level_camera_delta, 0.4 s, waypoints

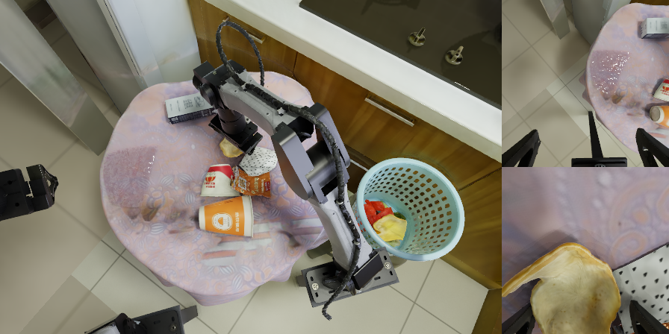R -34 781 351, 8 99 -8, 74 -11 -66, 86. L -367 506 144, -11 89 43, 97 0 25, 93. Camera 806, 0 94 34, 100 0 0

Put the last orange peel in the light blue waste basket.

R499507503501500501489 L500500500
